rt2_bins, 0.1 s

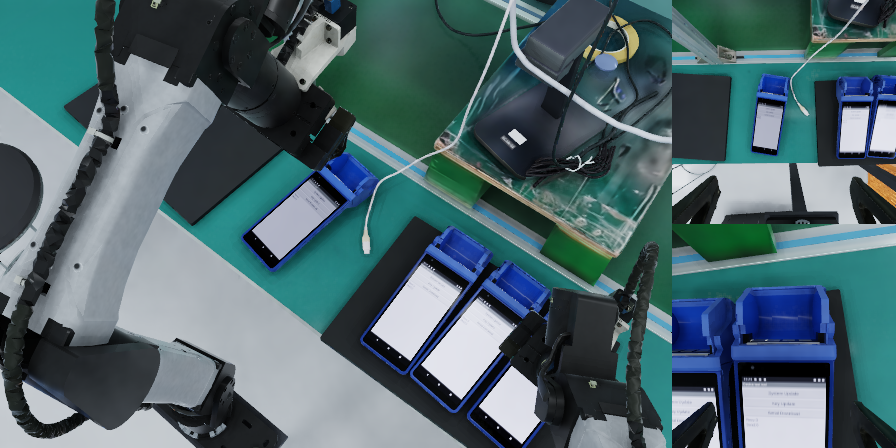R 324 -95 78, 51 2 -86, -8 -99 -7, 93. L 275 274 318, 45 0 -89, -2 -100 -1, 93. Camera -9 7 811, 37 29 -88, 62 -79 0

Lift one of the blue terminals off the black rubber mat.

0 128 128 128 127 128 128 0 129 127 129 124 126 129 0
